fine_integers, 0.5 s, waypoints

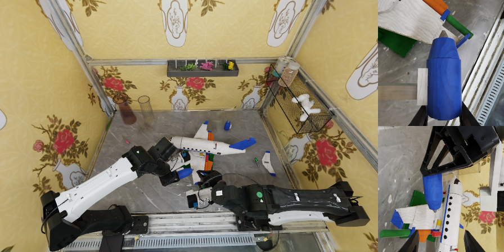R 124 -33 240, 66 58 -49, 55 8 83, 53. L 153 73 194, 7 -41 -91, -90 -43 12, 36. Camera -109 17 849, 64 -1 -77, -2 -100 0
12392,-3301,23977,13681,20869,14159,5333,15322,7298,19351,23772,-14576,4047,3573

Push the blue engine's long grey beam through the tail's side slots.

12391,-3315,23957,13707,20866,14146,5326,15500,3957,21955,21107,-16788,5011,2202
